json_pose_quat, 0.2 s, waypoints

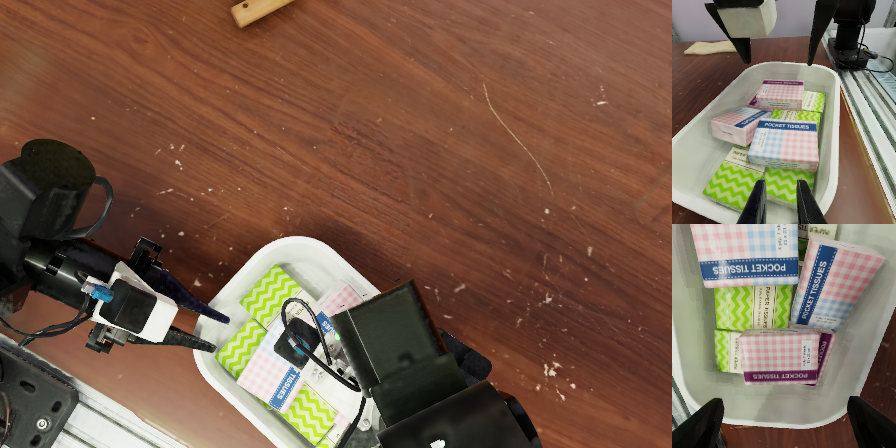R 170 -59 103, 3 8 -100, 100 -8 2, 88. L 147 118 79, 8 -95 -31, -100 -6 -6, 20. Camera 161 -7 774, 18 10 -98, 49 -87 0
{"right": {"position": [0.170, -0.059, 0.103], "rotation": [0.019, -0.734, -0.678, -0.036], "gripper": 0.088}, "left": {"position": [0.147, 0.118, 0.079], "rotation": [0.386, 0.577, -0.566, 0.445], "gripper": 0.020}}

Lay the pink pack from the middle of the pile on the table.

{"right": {"position": [0.168, -0.047, 0.103], "rotation": [0.026, -0.730, -0.682, -0.038], "gripper": 0.087}, "left": {"position": [0.144, 0.123, 0.065], "rotation": [0.371, 0.610, -0.559, 0.422]}}
